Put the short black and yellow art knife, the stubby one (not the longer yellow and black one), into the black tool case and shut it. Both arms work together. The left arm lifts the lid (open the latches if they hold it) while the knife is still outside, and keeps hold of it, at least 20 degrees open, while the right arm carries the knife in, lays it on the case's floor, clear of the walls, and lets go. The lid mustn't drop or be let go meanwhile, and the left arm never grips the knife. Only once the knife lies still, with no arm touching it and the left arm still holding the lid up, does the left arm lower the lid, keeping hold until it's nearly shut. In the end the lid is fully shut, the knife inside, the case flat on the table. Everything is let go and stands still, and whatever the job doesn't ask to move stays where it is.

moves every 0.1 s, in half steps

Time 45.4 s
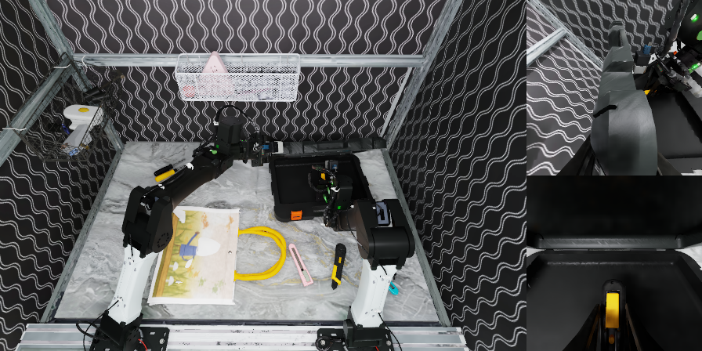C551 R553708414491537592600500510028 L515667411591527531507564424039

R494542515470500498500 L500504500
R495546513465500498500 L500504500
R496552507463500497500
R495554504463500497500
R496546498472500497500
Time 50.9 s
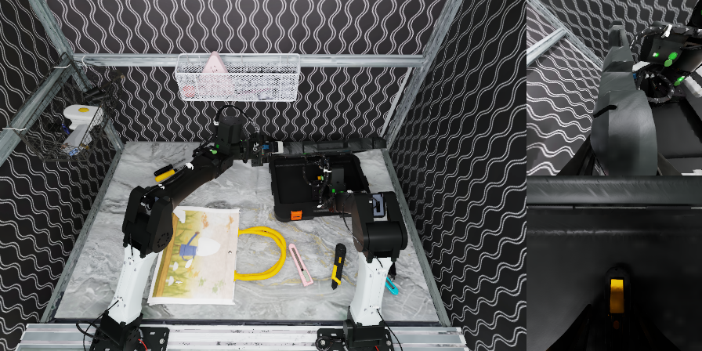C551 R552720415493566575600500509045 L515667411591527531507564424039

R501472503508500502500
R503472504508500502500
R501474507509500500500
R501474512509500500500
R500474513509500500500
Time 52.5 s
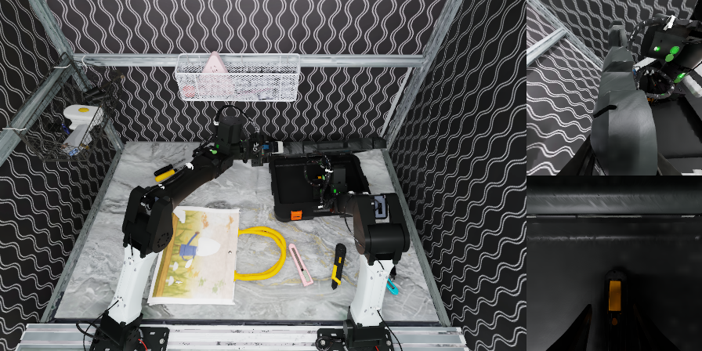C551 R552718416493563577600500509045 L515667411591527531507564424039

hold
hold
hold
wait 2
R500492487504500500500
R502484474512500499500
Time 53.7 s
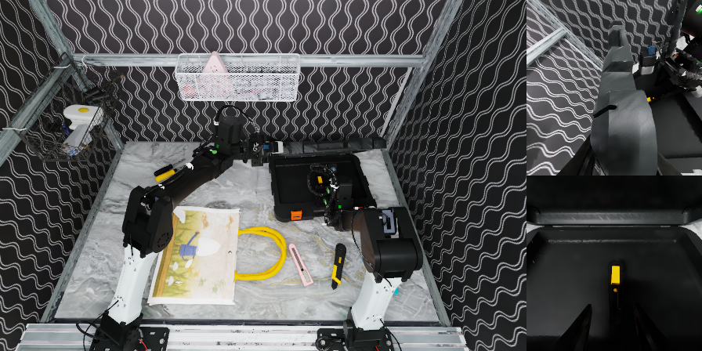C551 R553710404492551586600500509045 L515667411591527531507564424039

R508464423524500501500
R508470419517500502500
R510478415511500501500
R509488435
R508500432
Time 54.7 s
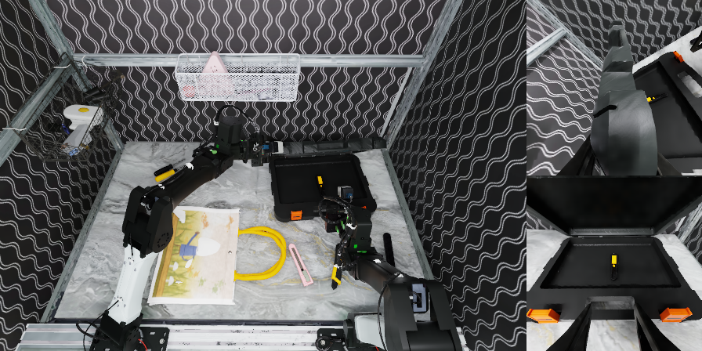C551 R556695376491536593600501509045 L515667411591527531507564424039

R506548429479498498500
R505554437477498497500
R505560442475498496500
R505556439477500497500
R504550445479500496500
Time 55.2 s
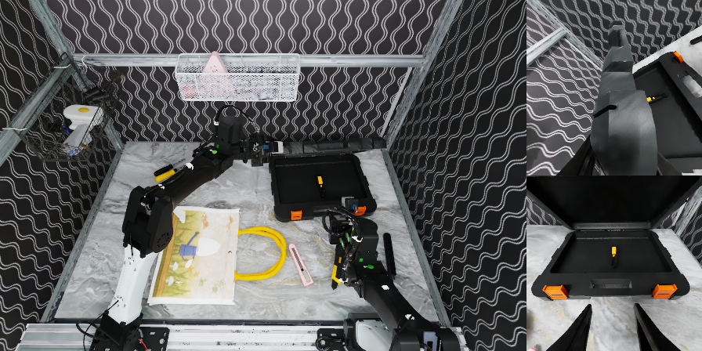C551 R557695367491538592600501509045 L515667411591527531507564424039

R503552452479500496500
R504554457479500498500
R504554462479500498500
R503550463479500496500
R503550463481498497500
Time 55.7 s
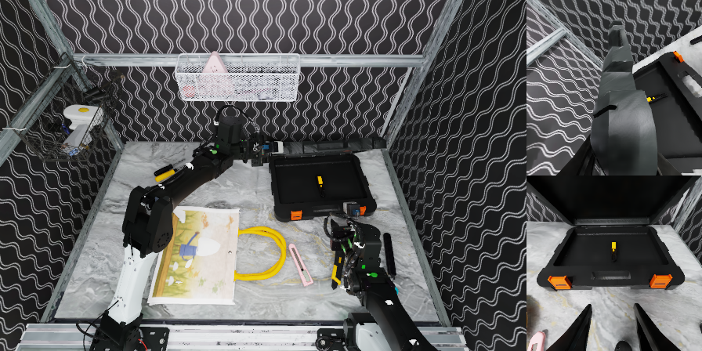C551 R557695362491541591600501509045 L515667411591527531507564424039

R503550463481498497500
R502550470481498497500
R500550478481498497500
R499550481484498496500
R499546484484498496500
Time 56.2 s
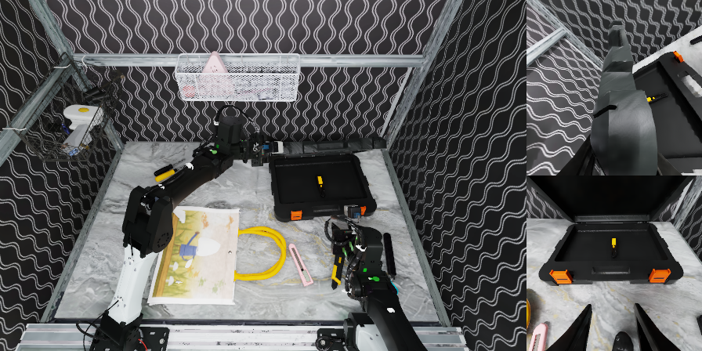C551 R558696360491542590600501509045 L515667411591527531507564424039

R501544485486500497500
R500542487486500497500
R499536488488500498500
R502524492492500498500
R503512495
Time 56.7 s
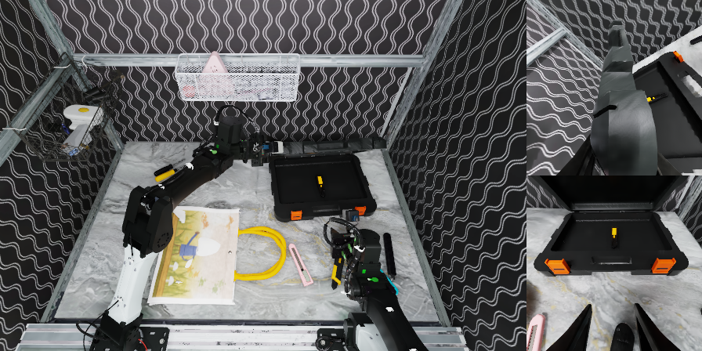C551 R558701358491548587600501509045 L515667411591527531507564424039

R503504499
hold
hold
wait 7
R499496502 L500510496502500501490
L501518489506500501490
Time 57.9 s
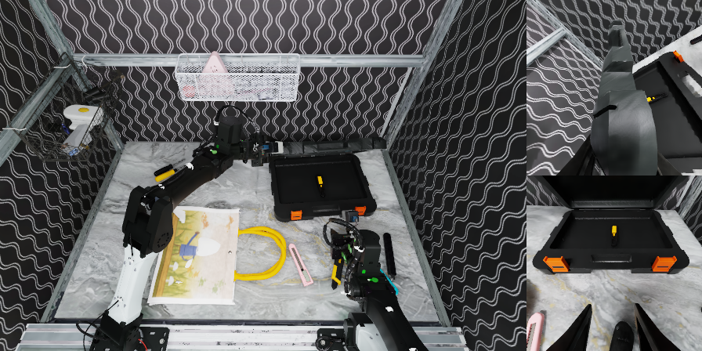C551 R558701358491548587600501509045 L515667410591527531507565424039

L500524482510500503490
L499526481508498502490
L497528476508498502490
L497530471510498503490
L499532468512498504490
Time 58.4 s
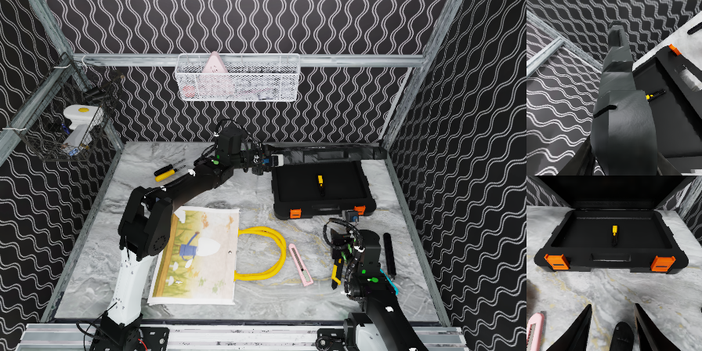C551 R558701358491548587600501509045 L515672406592524532504574433039

L498534465511498506490
L499536463512498506490
L500538462512498506490
L498540461514498507490
L499540459513498509490
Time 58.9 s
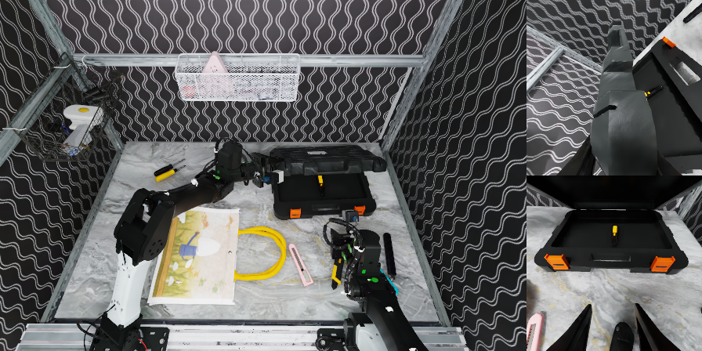C551 R558701358491548587600501509045 L516678401592520535503583444039

L501540460515500510490
L500538462512500511490
L499528468508500511490
L500528469505500512490
L500526470505500512490
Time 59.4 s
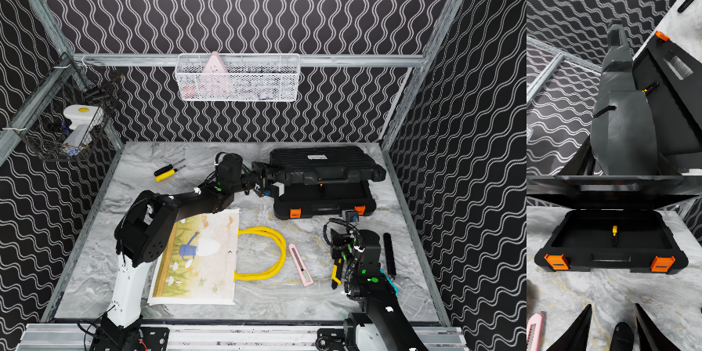C551 R558701358491548587600501509045 L516683398591517537502589454039

L500526469505500512490
L500526470505502512490
L500526470505502512490
L500524470503502511490
L500524470503502511490
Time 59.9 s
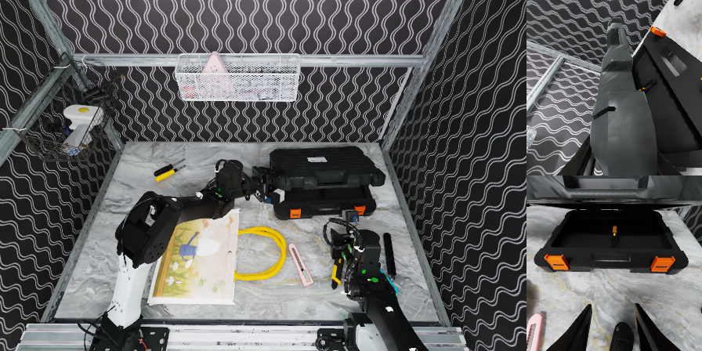C551 R558701358491548587600501509045 L516686396590516540502591459039

L500522470503504511490
L499518475501504512490
L500516478499504511490
L499514479499504511490
L500514478499504511490
L500514478497504510490
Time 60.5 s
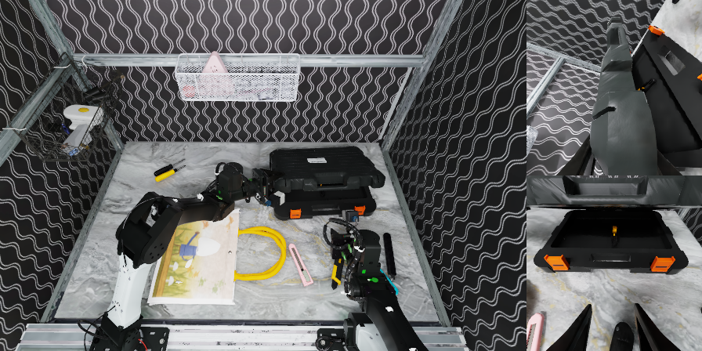C551 R558701358491548587600501509045 L516687395590516540501592461039

L500514478497504510490
L499512479497504510490
L499510484495504509490
L498510486495504506490
L499508488495504504490
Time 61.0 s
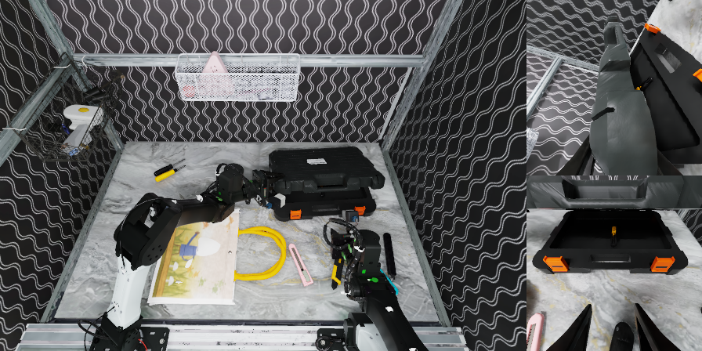C551 R558701358491548587600501509045 L516687394589518541499593463040

L500508491494504503490
L500508491495504502490
L501510494495504502490
L501510494495504502490
L501510494495504502490
L501506494
L501506494
L501506494
L501506494
L503506495
L502506496
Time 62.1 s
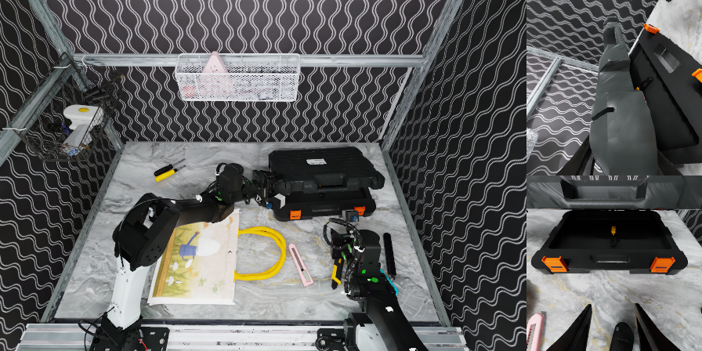C551 R558701358491548587600501509045 L516687393589519541498593462040

L502506496
L502506496
L502504496
L502504496
L502504496
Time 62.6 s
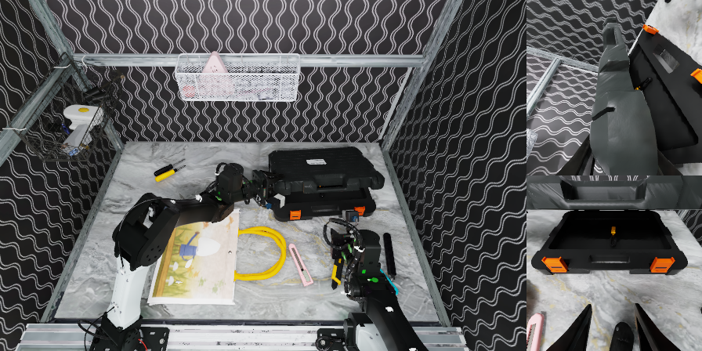C551 R558701358491548587600501509045 L515688393590519540497592462040

L502504496
L504504497
L504504497
L502504496
L502502496
L503502499
L503504499
L503502499
L501502498
hold
L502518492507500499506
L500532487515500501500
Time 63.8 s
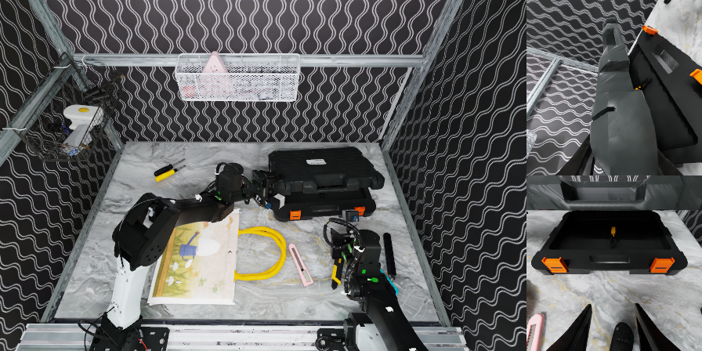C551 R558701358491548587600501509045 L515688392590520539496593462041

L500544482522500500500
L501550485525496499500
L503550490526494498506
L505552491527494496500
L505550494527492496500
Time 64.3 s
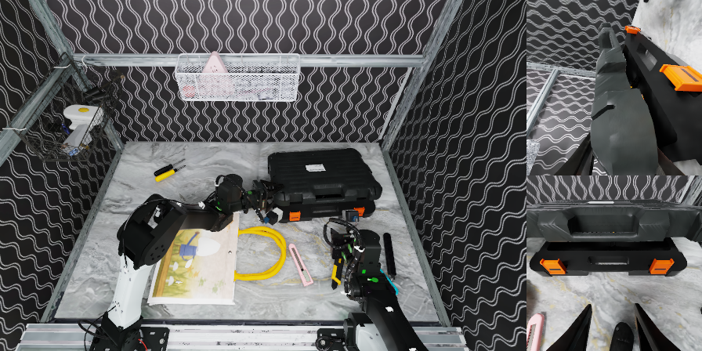C551 R558701358491548587600501509045 L515696388591518538491596475042

L505546496525492495500
L504532502519490494500
L504530502517488493500
L503528504518488491500
L503524504516488490500
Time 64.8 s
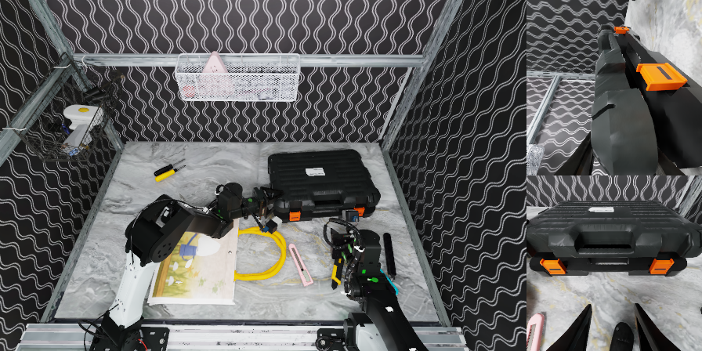C551 R558701358491548587600501509045 L515702387591516538489598484042

L503522506515488492500
L503518506514488491500
L503516506512488490500
L503518506514486491500
L503516506514486491500
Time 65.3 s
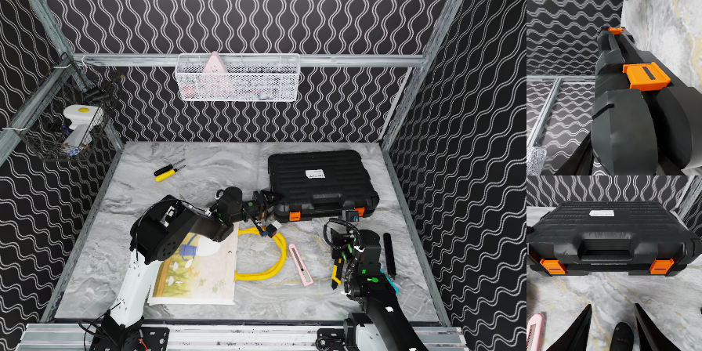C551 R558701358491548587600501509045 L515705386591515538489599489042

L503514508512486490500
L503510508510486489500
L503506508508486488500
L503504508507486490500
L503502508506486489500
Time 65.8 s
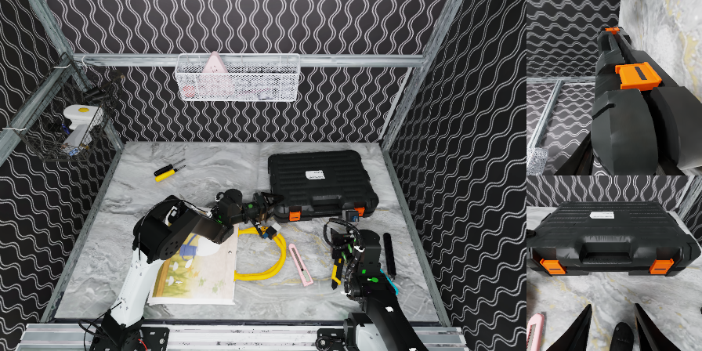C551 R558701358491548587600501509045 L515707386591514538488599492042

L503500508506486489500
L503500508506486489500
L502498510504486488500
L502498510504486488500
L502498510503488490500
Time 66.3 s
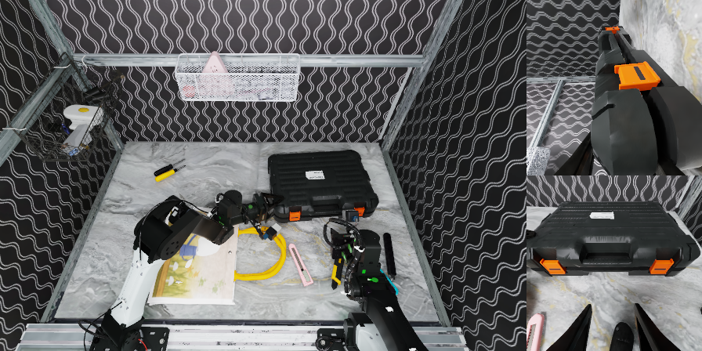C551 R558701358491548587600501509045 L515707386591513539489599493042

L502498510503488490500
L502498510503488490500
L502498510503488490500
L502498510503488490500
L502498510503488490500
L502494510501488494514
L501490512499488497500
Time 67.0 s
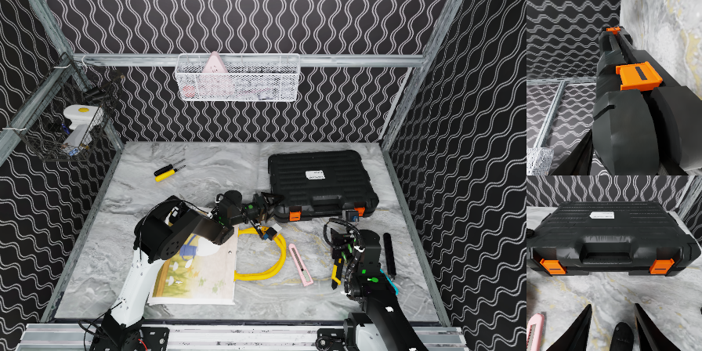C551 R558701358491548587600501509045 L516706386592511539489599498050

L497490514495488502506
L493494517486486506500
L493490519481486506507
L489486521479486505508
L482486531479482501513
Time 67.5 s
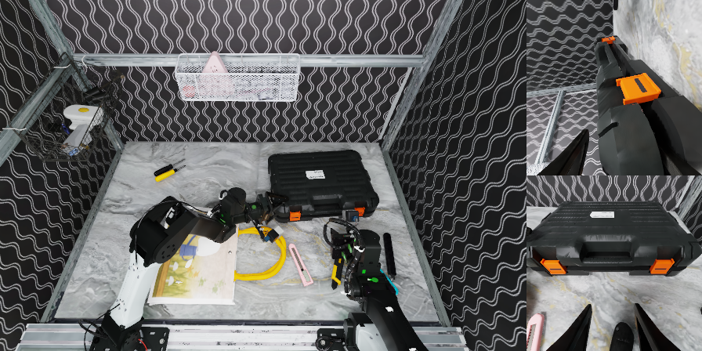C551 R558701358491548587600501509045 L518705383592518534481598500061

L478488538482478495509
L476490542483476493505
L474494541484476492500
L474494541484476492500
L474494541484474492500
